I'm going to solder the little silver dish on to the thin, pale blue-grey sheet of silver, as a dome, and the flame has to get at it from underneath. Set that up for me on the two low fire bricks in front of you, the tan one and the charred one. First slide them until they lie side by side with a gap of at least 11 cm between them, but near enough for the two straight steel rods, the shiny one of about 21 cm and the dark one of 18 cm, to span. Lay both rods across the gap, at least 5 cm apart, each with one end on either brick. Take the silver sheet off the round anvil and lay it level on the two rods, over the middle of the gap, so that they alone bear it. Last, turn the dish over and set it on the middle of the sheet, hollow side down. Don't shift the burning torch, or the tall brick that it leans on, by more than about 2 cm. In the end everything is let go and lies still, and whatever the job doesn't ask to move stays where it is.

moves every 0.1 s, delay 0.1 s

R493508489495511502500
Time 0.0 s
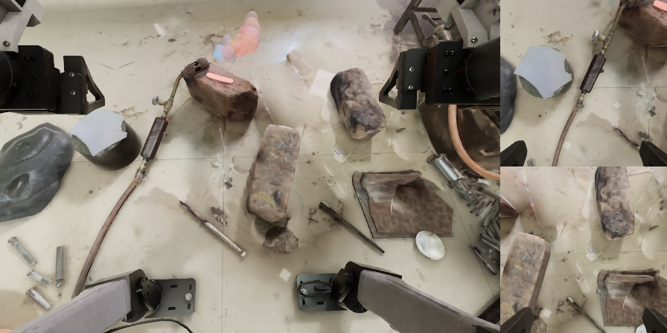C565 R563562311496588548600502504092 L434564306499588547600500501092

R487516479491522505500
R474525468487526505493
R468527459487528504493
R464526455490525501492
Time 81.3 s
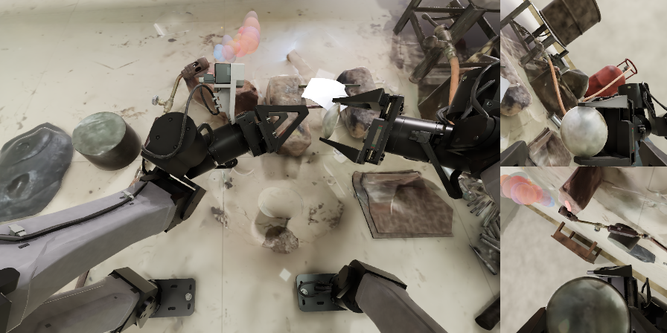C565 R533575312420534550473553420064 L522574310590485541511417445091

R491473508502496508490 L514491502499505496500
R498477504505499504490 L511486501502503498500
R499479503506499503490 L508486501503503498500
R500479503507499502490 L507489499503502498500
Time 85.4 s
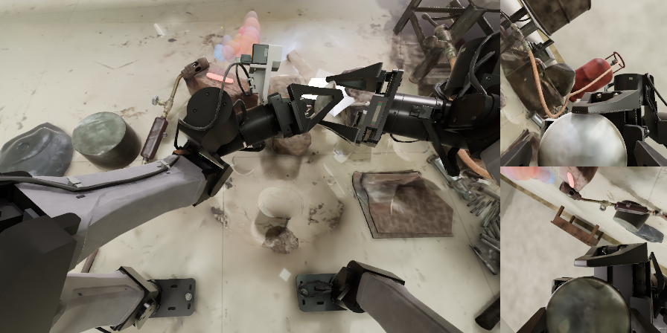C565 R530569314416527547472553420064 L534569313593483531503416446083

L500500500500500500470
L500500500500500500484
L500500500500501499490
L500500500500501499490
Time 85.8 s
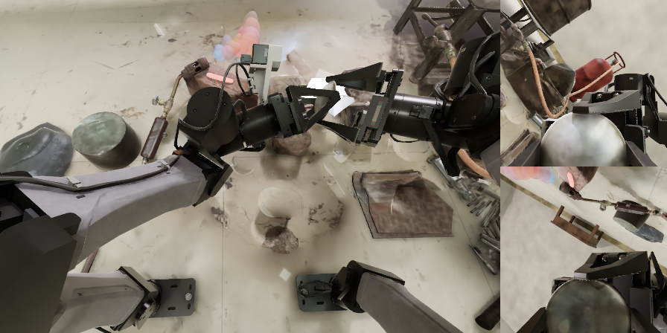C565 R530569314416527547472553420064 L534569313593483532503416446064

L500500500500501499490
hold
hold
hold
hold
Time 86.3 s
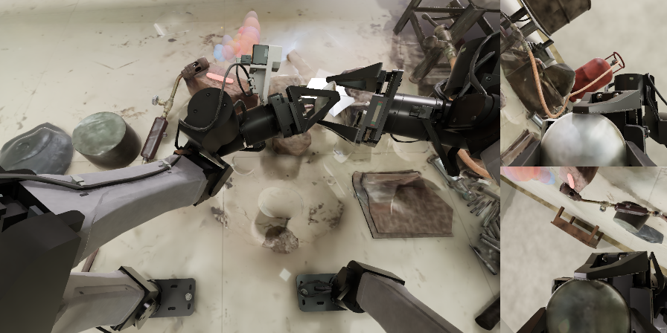C565 R530569314416527548472553420064 L534569313593482531502416446064

hold
hold
hold
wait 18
R499500498499499500520
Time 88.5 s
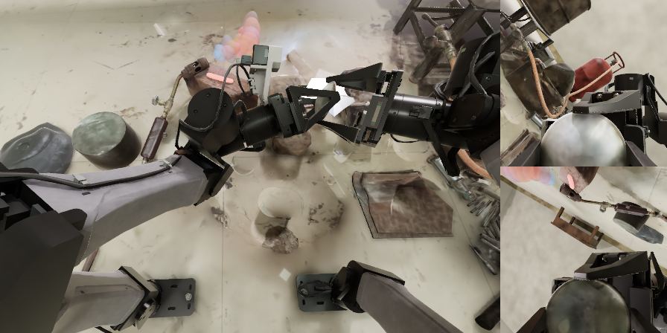C565 R530569314417527548472553420064 L534569313593482531502416446064

R498502496499499500520
R501501492498498500515
R504501489498497499500
R509497487500497498500
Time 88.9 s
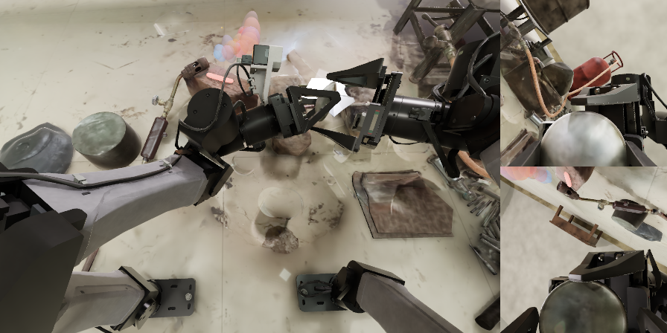C565 R530570312415527546473551419082 L535569312594482530501416446064

R514493488501498497500
R522493491503500494500 L499504505500496502490
R527495494505501492500 L499508508500495504490
R543502500511506480500 L502522520501489513490
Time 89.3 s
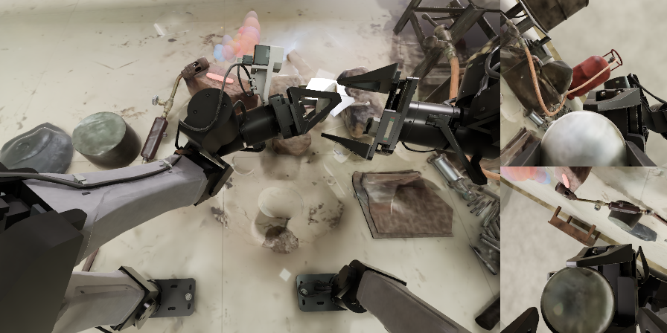C565 R536568309417529547473554420083 L535569312594482530501416445064

R557509504514511470500 L506535531502484521490
R568513507516514460500 L511545541503482530490
R573513508515515454500 L514553543504482536490
R574510507514513450500 L515558542504484541490
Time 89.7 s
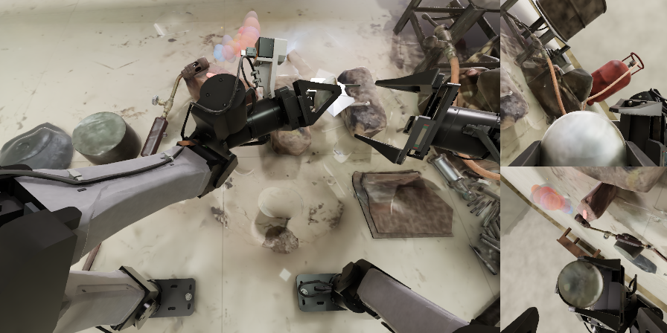C565 R554572311434541562477569431083 L538573322591496542523422442064

R576506507514512448500 L512561539504486544490
R573503507511510451500 L510560537504489547490
R571502507508508454500 L507560535504492549490
R557499506505507463500 L505560532504496552490
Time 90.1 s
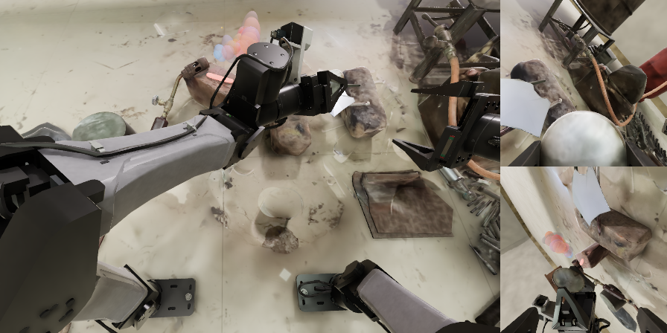C565 R572576311460555573499580439083 L544583336581524553555440442064

R547497505503506471500 L503561528503499554490
R533495504502504480500 L502559526502503554490
R525493504502503484500 L502556524501505554490
R520492504502502487500 L505552525501507548490
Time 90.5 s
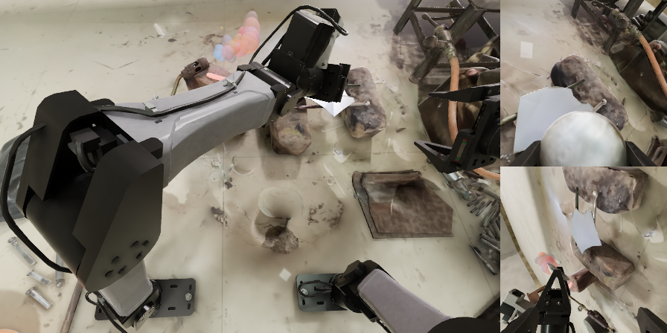C565 R579577311471559575509580440083 L549591349565550557574473439064

R518492504502502489500 L509550525501507542490
R517491504502502489500 L510550520501506529490
R517492504502502490500 L510549515500504520490
R514493504501502491500 L506548506499502513490
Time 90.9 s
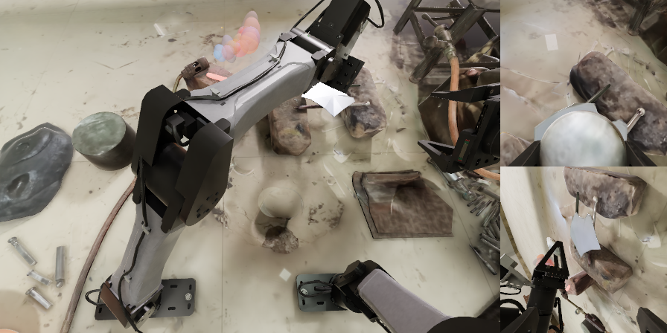C565 R581576312474560576513580441083 L556599360553562557575496434064

R510496502501501494500 L506542504499501508490
R505499501 L502536498498501506490
R502501501 L500531496498501505490
L499525496499501505490
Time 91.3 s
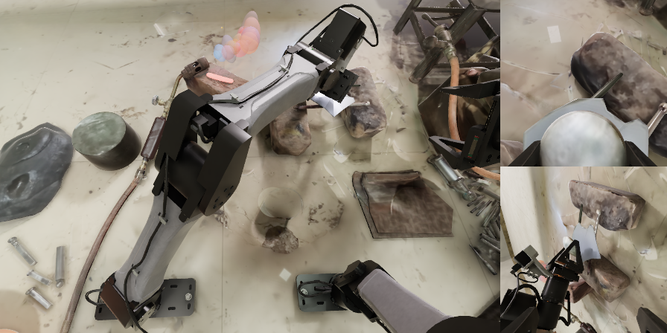C565 R584575312478560577517580442083 L557607362551565557575498434064

L498524495498501505490
L499521495498501505490
L499520495498501505490
L499520495498501505490
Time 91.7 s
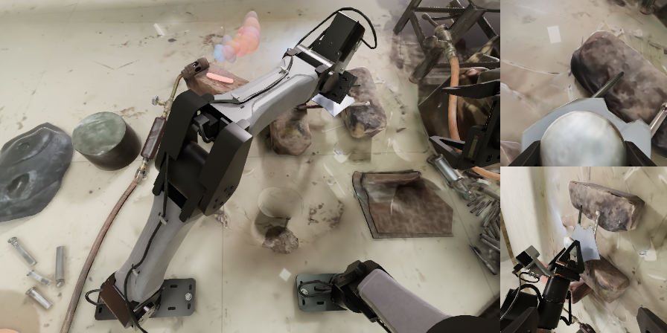C565 R584575312478561577517580442083 L557608362551565556575498434064

L499520495498501505490
L498519495498501505490
L498516496499501504490
L498510498
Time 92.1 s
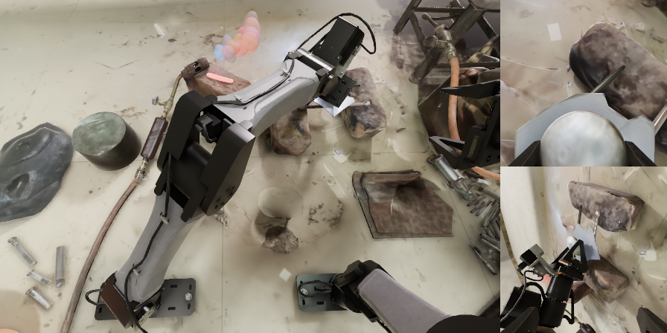C565 R584575312478561576517580442083 L557612361549567555575500434064

L499503500
L500497501
L500496501
L500497501
